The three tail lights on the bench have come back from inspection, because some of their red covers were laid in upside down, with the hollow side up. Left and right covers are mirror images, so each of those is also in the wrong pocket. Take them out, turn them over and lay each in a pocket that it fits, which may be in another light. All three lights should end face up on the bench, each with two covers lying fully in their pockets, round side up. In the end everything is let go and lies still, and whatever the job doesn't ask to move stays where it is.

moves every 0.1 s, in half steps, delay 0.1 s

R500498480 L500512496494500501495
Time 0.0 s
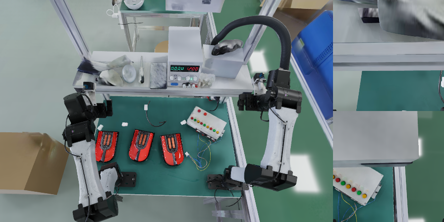C560 R592668352502588547600500496095 L428668355500554584600501500095

R499498462 L497524490490500499495
R484506437496498502495 L494544481482500498490
R468510423497494504495 L493558475474502499490
R461514426495492505490 L495562474473502497490
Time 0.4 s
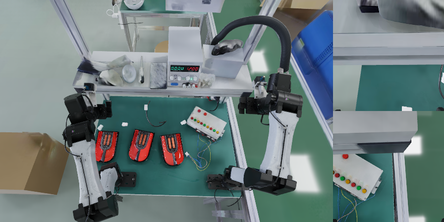C560 R592669347503589546600500495092 L428671354500558582600501500085

R446528442491488507490 L497564472471504497490
R432538458487484510490 L496566468469504498490
R425550465483484512490 L496566464469504498490
R444538475487492510490 L498554470475504497490
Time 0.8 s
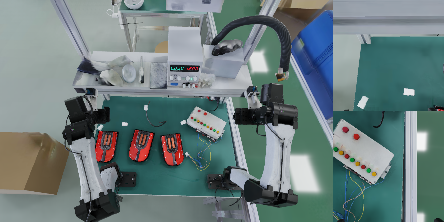C560 R581675337495591540600503505076 L426681350500570572600500500068

R446536474489494507490 L498556468475502497490
R444538473491494505490 L496556468473502497490
R436546470491492505490 L492562467471502496490
R453534480495496505490 L492550471475502497490
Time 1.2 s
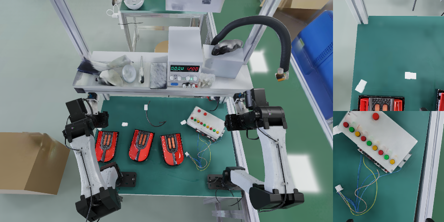C560 R572681333490594532599506512063 L425688346501577564600499500055

R456534487495500505490 L492550469475502497490
R451538492494500503490 L492552469475504497490
R438548490492496503490 L490558465471502497491
R455534495494500503490 L493544473478502499494
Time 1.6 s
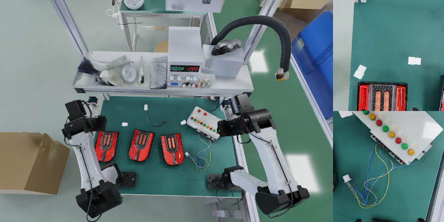C560 R564689329487596525598508517048 L423695343503584554600497500041

R456534501494502503490 L493544475478504499500
R448538504490502501494 L489544475476504499500
R439550499486500500500 L487550473473502497500
R434552504484502500500 L485550476471504496500
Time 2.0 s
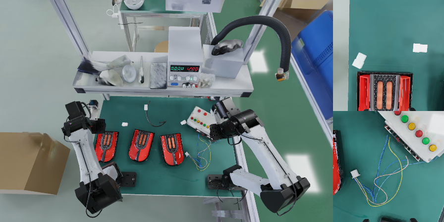C560 R555696327487597518597510521037 L421702340504589545600496499037

R431550511486504500500 L485546480471504496500
R437540512488504499500 L486538484473504495500
R434538520490506501500 L487530492475504495500
R432538524490508501500 L482522498475504497500
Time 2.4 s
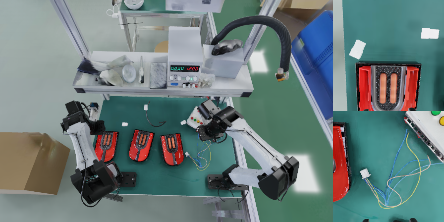C560 R545704327489599508597509522037 L419709339507594532600493499037

R442526523494506503500 L484510502482504498500
R437520532497506504500 L481504506482504498500
R432512541499508506500 L481504506479506497500
R425514548501508508500 L479508509477506497500
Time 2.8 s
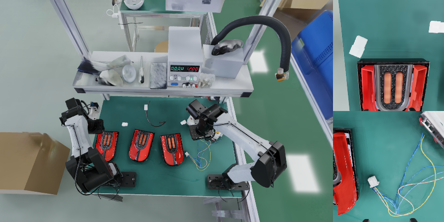C560 R536711331492600502598508519037 L416713341509597521600491497037

R427518547501508508500 L482514504475506495500
R450508532501506508500 L490506497484504498500
R453504530503504508500 L493504493483504496500
R455504526503504508500 L495504491485504496500
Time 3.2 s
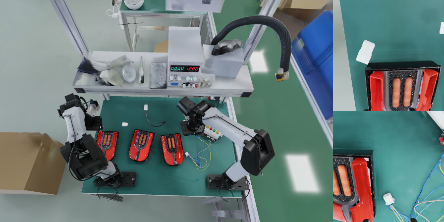C560 R529715336491600502598509516037 L413715343511598514599490496037

R458504521503502506500 L495504493485502496500
R462508517 L497510490485502496500
R467508514 L497508488488502498500
R467506514 L497508490490502497500
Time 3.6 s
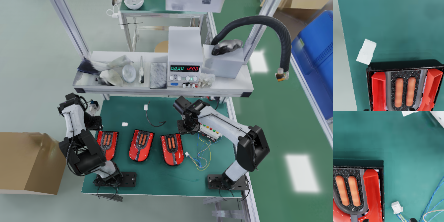C560 R525717339490599502598510516037 L412717343512599509599488496037

R473502511 L499504490492502497500
R479504509 L499506492494500497500
R483506506 L499508492
R485510506 L499512492
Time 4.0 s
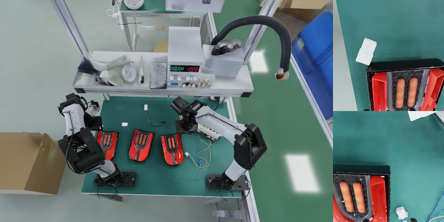C560 R522718340489599503598511515037 L412719343512599507599488495037

R488512501 L501512492
R492516499 L503514490494500497500
R496518497 L502516488494500497500
R498516496 L504514485492500497500
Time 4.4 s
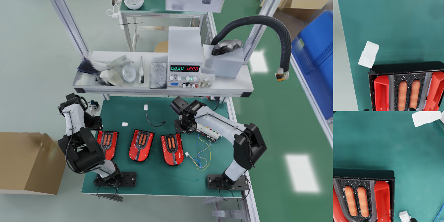C560 R521719340488599504598512515037 L412719344512599508599489495037

R498514496 L504512485492500497500
R496510497 L504510487494500497500
R498508496 L504508487494500497500
R498508496 L504508487494500497500
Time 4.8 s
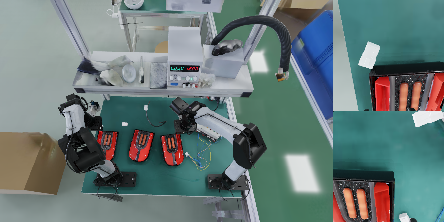C560 R521720341487599504598512515037 L412720344511599508599489495037

R498508496 L504506487492500497500
R498508496 L504506485491500495500
R498508496 L506506485491500495500
R498508496 L506506485493500495500
R498506496 L506504485494500497500
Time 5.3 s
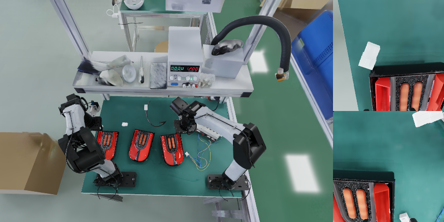C560 R521721341488599504598511515037 L411720344511599508599489495037

R498504496 L506504487494500497500
L506504487493500495500
L506504487493500495500
L506504487493500495500
L506504487494500497500
L506504487494500497500
L506504487494500497500
L506504487494500497500
L506504487494500497500
L504504487494500497500
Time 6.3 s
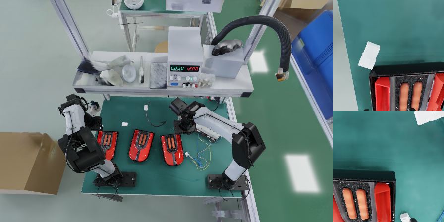C560 R521721340488599503598511515037 L412720343512599507599489495037

L505504489494500497500
L503504492
L501502494
L500502496
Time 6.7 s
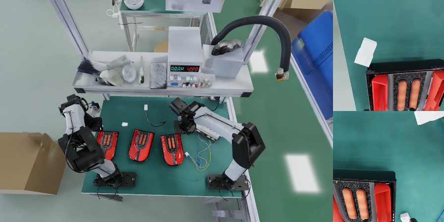C560 R521721340488599503598511515037 L412721342513599505599488495037

hold
R494506499500500500495 L496510497498500500495
R487514496500500500495 L492518497500502500495
R483520496500500500493 L490524497500502500493
R484522498500502500495 L488526503502502500495
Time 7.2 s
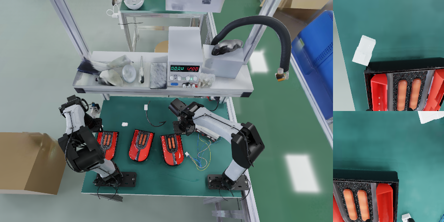C560 R519723339488599502598511516031 L412723341514599503599487495031

R486520502 L489522507
R490518503 L491520509
R495512505 L493512509
R497510506 L493512509
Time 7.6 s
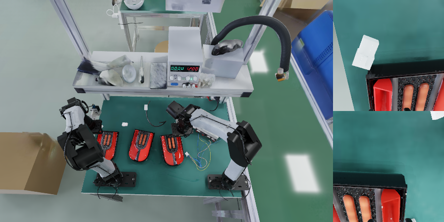C560 R518726339489599502598511515029 L411726341514599503599486495028

R497510506 L495512509
R497512506 L495514507
R499512504 L497514506
R499510504 L495512507
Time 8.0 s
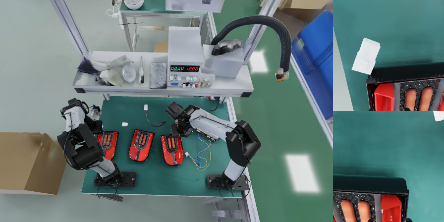C560 R518728339488599502598511515029 L411728341514599503599487495028

R499508504 L495512507
R499506504 L497508506
R499502504 L497504506
L497502506
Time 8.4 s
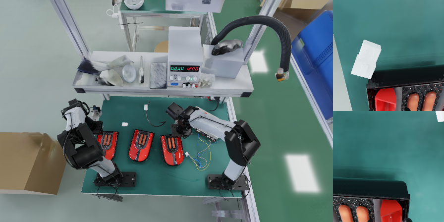C560 R517729339488599502598511515029 L411729341513599504599487494028

L497502506
L497502506
L497502504
L497502504
L499500504
L499500504
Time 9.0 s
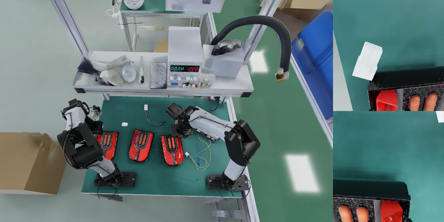C560 R517729339488599502598511515029 L411729342513599504599487494028

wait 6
R500502502 L499504504
R500506504 L499508504
R500508504 L499510504
R502510502 L500510502
R502508502 L500506500
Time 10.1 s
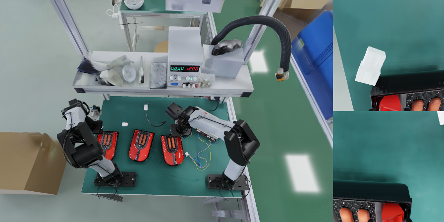C560 R517730340488599503598512515029 L410730343513599505599487494028

R504510500500498500500 L502504500
R504508500
R504508498
R504504498
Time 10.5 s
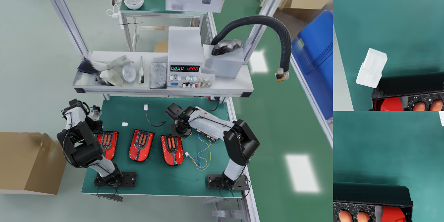C560 R517731340487599503598512515029 L410731343513599505599488494028

R504504498 L504502498
R504504498
R504504498
R504504498
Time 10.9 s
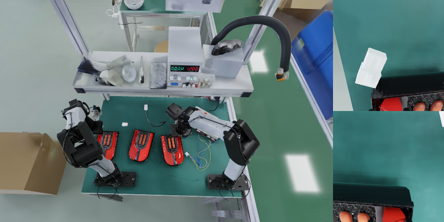C560 R517731340487599503598512515029 L410731342513599505599487494028

R504504498
R504504498
R504504498
R504504500
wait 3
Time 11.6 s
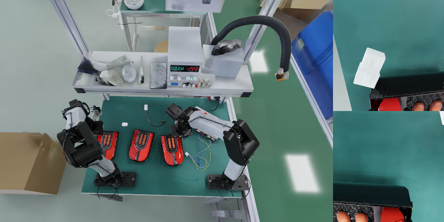C560 R517731339488599503598512515029 L411731342513599505599487494028

hold
R502500500500498500495 L500500500500500500495
R502500500500500500495 L500500500500500500495
R500500500500500500490 L500500500500500500490
R500498502500500500490 L500500500500500500490
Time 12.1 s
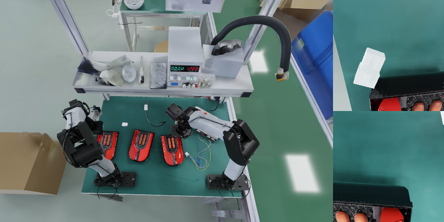C560 R517731339488599503598512516023 L411731342513599505599487494022

R500498502500500500490 L500500500500500500490
R500498502500500500491 L500500500500500500491
R500498502500500500495 L500500500500500500495
R500498502500500500495 L500500500500500500495
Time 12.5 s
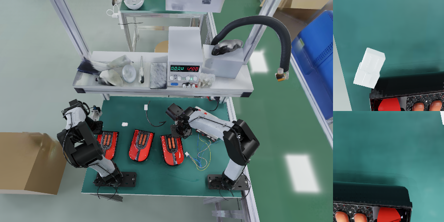C560 R517731339488599503598512516019 L411731342513599505599487494018

R500498502500500500495 L500500500500500500495
R500498502500500500505 L500500500500500500505
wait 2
R498484500 L498482500
R498470500 L498464500
R496440497503500506500 L511430493500508504500
R493416493505500511500 L523398487501516508500
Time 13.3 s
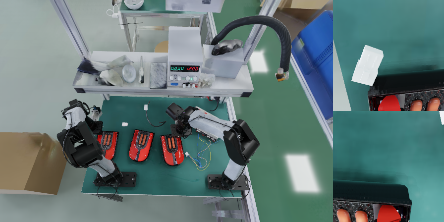C560 R517729340488599502598512516019 L411729342514599504599486494018

R492406481511496523500 L544386462503528512500
R488398471518492534500 L563386440500538516500
R488408465521488542500 L574414428496544517500
R491428461521486542500 L572434433494548517500
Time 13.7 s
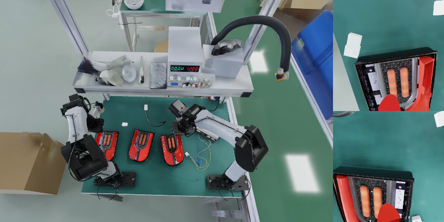C560 R517718338478597508596520518019 L418714339509599507598492481018

R489456473516490530500 L546462452494534513500
R484458484518488532500 L544476466496536513500
R482454488523488537500 L552484477496540513500
R487450490529486543500 L569488487500550514500
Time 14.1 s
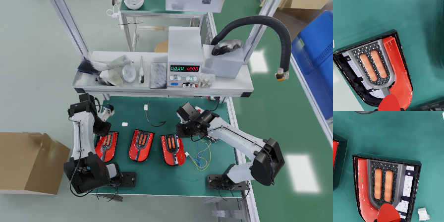C560 R518712333463592514591533525019 L429708333504600505590498457019

R487440496534486548500 L576492493502550514500
R487440510536488546500 L574496497502546514500
R488444520536490544500 L575498503501542512500
R484454520531490536500 L553498504503528510500
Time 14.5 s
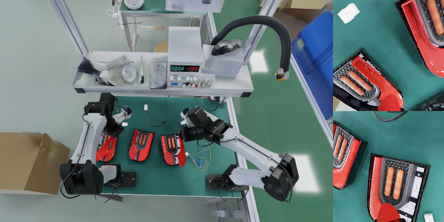C560 R519706332446581523582545534019 L444707332502600505573502431019

R486454520530490535500 L553500506503524510500
R489450522532490534500 L562500509505524509500
R493450521532492532500 L563500508507524507500
R493446523534492534500 L569498506509524507500
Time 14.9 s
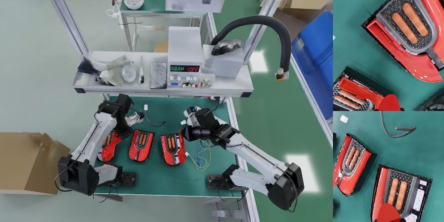C560 R520704334437571530576550541019 L455709331500600503558502419019

R493446525536492534500 L571494503511522507500
R495446525536492532500 L577492503511524507500
R495442523536492532500 L578488496511522505500
R495436521538492532500 L578484492513520504500
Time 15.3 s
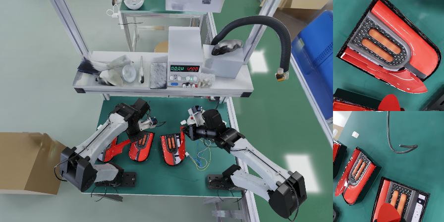C560 R522701338430560537571553547019 L467710328498600504544504410019

R496436519538492532500 L579482486513520504500
R496434515538490532500 L573478475513520504500
R494430513538490530500 L567474468515520506500
R493428511536490530500 L562470460515520506500
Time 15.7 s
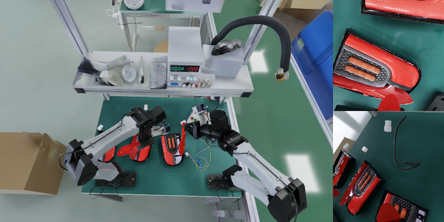C560 R524697340424549543565554553019 L479709323497600506530507405018

R493422507536488532500 L555470453513522508500
R494418503536488532500 L548472448511524511500
R492424497534488528500 L535476457509520511500
R491420493534488528500 L538492461507520509500
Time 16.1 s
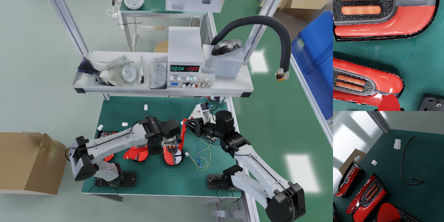C560 R524690342418534546557555561019 L490706312495599510510511401018

R493418489532488528500 L544506464507522507500
R495424491528490527500 L544512468507522505500
R494420487528490527500 L552518467506522501500
R494420483526488527500 L559522469506522497500
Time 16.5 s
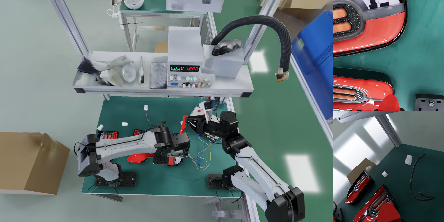C560 R524683342414522546550553568019 L496710304491599510496510401018

R496426482523490523500 L557520473505520495500
R497424478523490523500 L558526467505520493500
R499422476523488523500 L558530461503522494500
R499432478521490522500 L548526466503518494500
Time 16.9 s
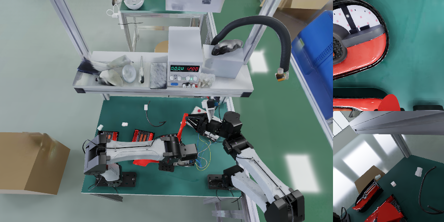C560 R524676341411512544543552574019 L503715298493599511484510402018

R499430476521490522500 L542534463501518496500
R499428472521488522500 L539540457501520496500
R500424470521488522500 L536550449501522496500
R502422468521488522500 L536554447502522498500
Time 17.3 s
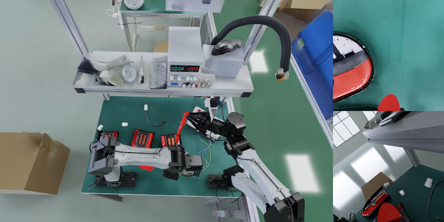C560 R523670339409503541537551578019 L508721291495599512473510404018

R502424468521490522500 L529554460501516496500
R502426468521490520500 L524556469501512496500
R502430469520490518500 L514554484501506496500
R504436471518492516500 L511550493501504496500
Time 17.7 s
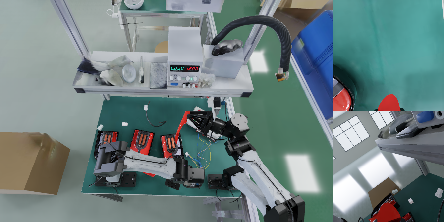C560 R523664337407496537531549582019 L510730285495599511466508406018

R505442475518494514500 L512534499501502494500
R505444475518494512500 L512528501503502494500
R503448477516494512500 L510524501503502496500
R503450477516494512500 L506524501
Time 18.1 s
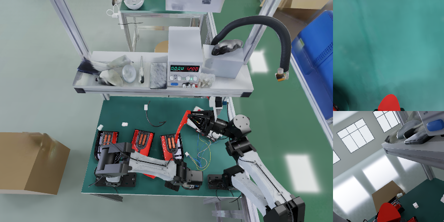C560 R524661335407492535528548583019 L511736284496599511466509406018

R503452479515496510500 L504518500
R503454479515496510500 L504516500
R506454481515498510500 L502516500
R506454481515498510500 L500518500
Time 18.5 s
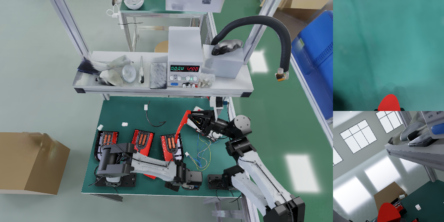C560 R523660335407491534526548584019 L511738284497599511466509406018

R506456481513498508500 L498518502
R504460481513498508500 L500516502
R504460483513498508500 L502512500
R504462483513498506500 L504508501
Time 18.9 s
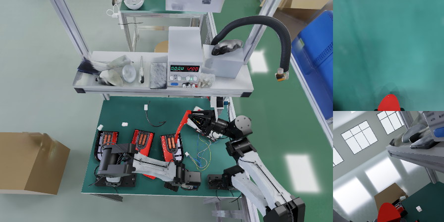C560 R524659334407490534526547584019 L510740285497599511466509406018

R504462483513498506500 L504504501
R504462483511498507500
R504462485511498507500
R504462485511498509500
R504462485511498509500
R504462485511498507500
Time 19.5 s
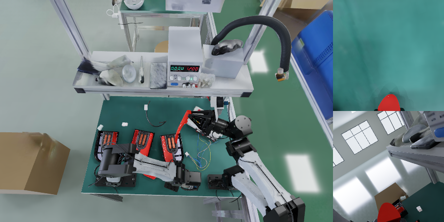C560 R524659334406489534525547585019 L510741284497599511466509406018

R504464485513498506500
R504464485513498506500
R504464485511498507500
R504464485511498507500
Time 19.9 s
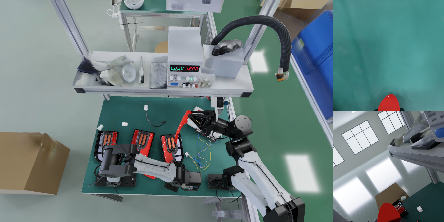C560 R524659334406489534525547585019 L510741284496599511465510407018

R504464485511500507500
R502464486511500507500
R502464486511498507500
R502464486511498507500
R504464485511498507500
R502464486511498507500
R502464486511498507500
R502464486511498507500
R502464486511498507500
R502464486511498507500
R502466486511498507500
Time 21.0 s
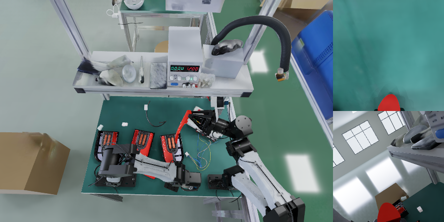C560 R524658334406488533524546585019 L510741285497599512465510407018

R502474488509500505500
R501486494506500503500
R500494498
hold
